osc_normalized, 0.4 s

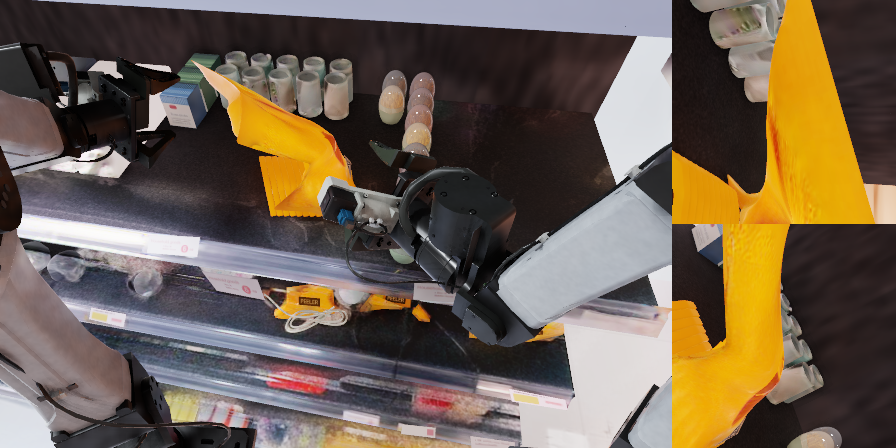R 319 32 165, 81 59 -6, 35 -40 84, 92. L 432 325 192, 83 -47 -30, 17 -31 94, 92. Camera -95 29 549, 65 6 -76, 7 -100 -2

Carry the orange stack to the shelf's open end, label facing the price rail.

[0.042, 0.157, -0.039, -0.047, -0.044, 0.036, -1.00, 0.060, 0.009, -0.014, -0.064, 0.027, -0.011, -1.00]
